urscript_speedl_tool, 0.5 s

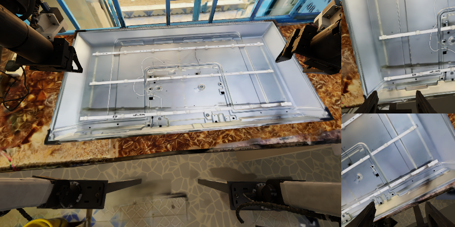R 324 309 271, 8 95 31, 91 6 -42, 72. L -279 324 268, 1 97 25, 100 0 -4, 54. Camera 552, 0 92 38, 100 0 0

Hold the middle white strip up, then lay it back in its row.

speedl(in_tool([0.023, -0.040, 0.059, -0.08, -0.10, 0.33]), a=5) # right
rq_move(77) # right
speedl(in_tool([0.036, 0.080, 0.075, 0.00, -0.17, 0.04]), a=5) # left
rq_move(140) # left
